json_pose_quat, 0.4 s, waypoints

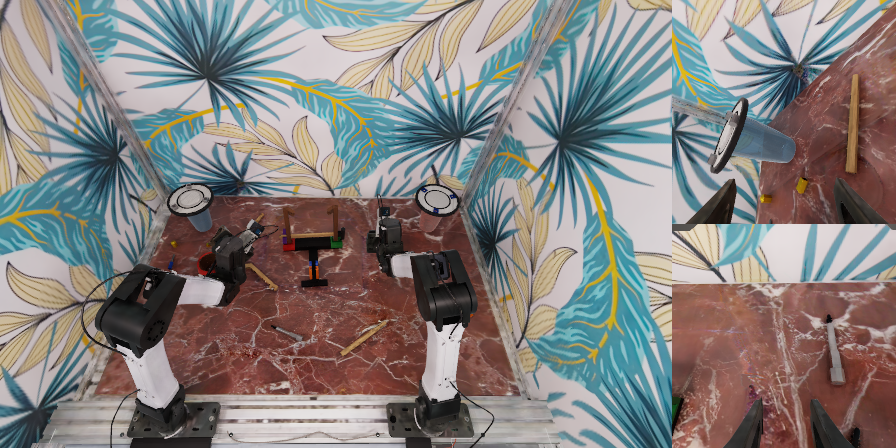R 534 -222 59, 84 6 -54, 5 -100 -2, 36. L 473 243 130, 92 30 -24, -2 -59 -81, 69. Camera -110 -60 911, 63 -2 -78, 0 -100 2
{"right": {"position": [0.534, -0.222, 0.059], "rotation": [0.024, -0.879, -0.018, -0.477], "gripper": 0.036}, "left": {"position": [0.473, 0.243, 0.130], "rotation": [0.374, -0.742, 0.260, -0.492], "gripper": 0.069}}

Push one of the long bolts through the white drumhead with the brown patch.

{"right": {"position": [0.557, -0.276, 0.052], "rotation": [-0.008, -0.918, 0.016, -0.395], "gripper": 0.037}, "left": {"position": [0.474, 0.289, 0.145], "rotation": [0.469, -0.675, 0.327, -0.466], "gripper": 0.070}}
